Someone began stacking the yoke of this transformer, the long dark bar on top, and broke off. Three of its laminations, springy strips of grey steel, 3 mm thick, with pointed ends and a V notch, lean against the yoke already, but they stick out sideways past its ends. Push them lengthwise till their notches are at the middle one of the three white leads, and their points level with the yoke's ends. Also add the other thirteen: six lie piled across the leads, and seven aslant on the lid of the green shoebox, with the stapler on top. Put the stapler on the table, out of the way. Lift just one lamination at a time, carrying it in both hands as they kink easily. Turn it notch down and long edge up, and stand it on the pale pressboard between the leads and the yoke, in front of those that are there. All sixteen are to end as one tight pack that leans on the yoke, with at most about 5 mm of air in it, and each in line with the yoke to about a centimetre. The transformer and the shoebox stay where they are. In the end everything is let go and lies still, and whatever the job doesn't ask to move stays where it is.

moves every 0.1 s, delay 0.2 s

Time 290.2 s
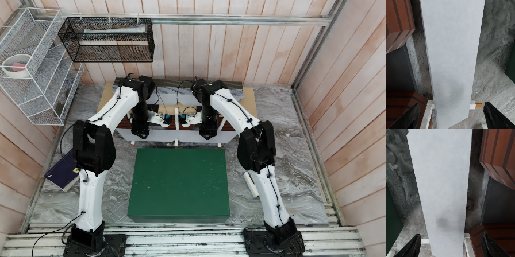C556 R516709386495600504502496600074 L451707385493600498496498400074

hold
hold
hold
hold
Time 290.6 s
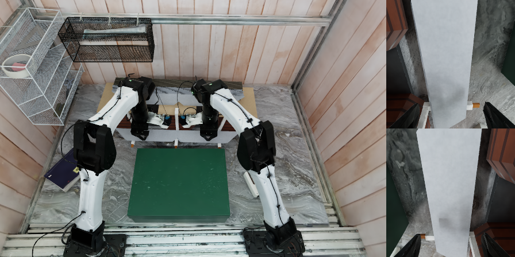C556 R516709384496600502502498600074 L451707384493600497496496400074

R501505501 L501505502
R502510501 L503510502
R503514501501501501500 L504514503501501500500
R504514501 L504517502
R502508504504501502500 L504517501
R500500506505501503500 L503516500501501500500
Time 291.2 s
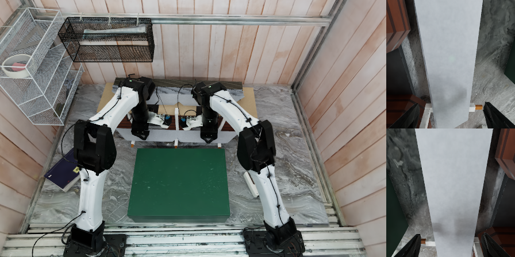C556 R518715383498600499502501600074 L451709385493600497496497400074

R499495507506501503500 L503513500
R499497506505501502500 L502510499
R500496505504501502500 L503505501
R500494505504500502500 L503503501
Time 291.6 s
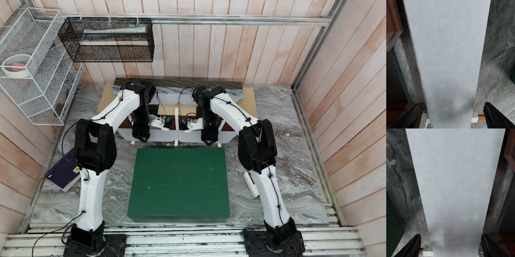C556 R518717383497600500502500600074 L451713385493600497496497400074

R500494504504500502500 L502504499
R500494503503501502500 L501504498
R501494502503500501500 L501504498
R500493503503500502500 L501504498
